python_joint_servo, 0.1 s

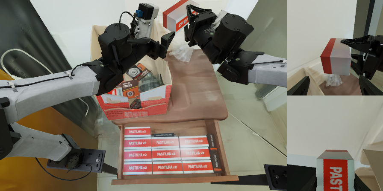R joints 50 115 87 32 24 86, 439 21 317, 90 44 6, 8 -2 -100, 47. L joints -40 83 52 31 -3 0, 369 107 313, 81 -59 -1, -59 -81 0, 84. Camera -56 113 649, 48 8 -87, 9 -100 -4
right.servo_j([0.870, 2.016, 1.518, 0.567, 0.416, 1.499])
right.gripper.move(0.047)
left.servo_j([-0.693, 1.445, 0.905, 0.533, -0.056, -0.001])
left.gripper.move(0.084)

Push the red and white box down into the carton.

right.servo_j([0.867, 2.046, 1.525, 0.583, 0.424, 1.504])
right.gripper.move(0.030)
left.servo_j([-0.693, 1.458, 0.889, 0.542, -0.061, -0.003])
left.gripper.move(0.083)
